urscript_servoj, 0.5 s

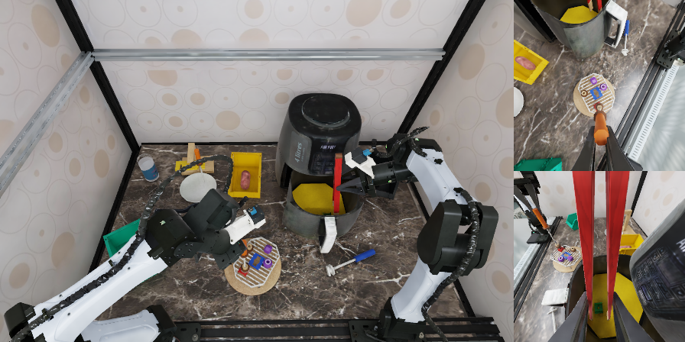R joints -5 105 93 -80 -62 -92, 352 -194 240, 9 88 -46, 99 -10 0, 31. L joints -50 63 67 -62 7 10, 165 88 239, 25 -47 -85, -87 -49 1, 14. Camera -121 58 884, 63 -2 -78, -2 -100 1
servoj([-0.0954, 1.8278, 1.6234, -1.3892, -1.0853, -1.5998]) # right
rq_move(171) # right
servoj([-0.8653, 1.1054, 1.1746, -1.0877, 0.1180, 0.1772]) # left
rq_move(216) # left

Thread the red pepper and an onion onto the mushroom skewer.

rq_move(173) # right
servoj([-0.8587, 1.1039, 1.1665, -1.0808, 0.1115, 0.1759]) # left
rq_move(255) # left
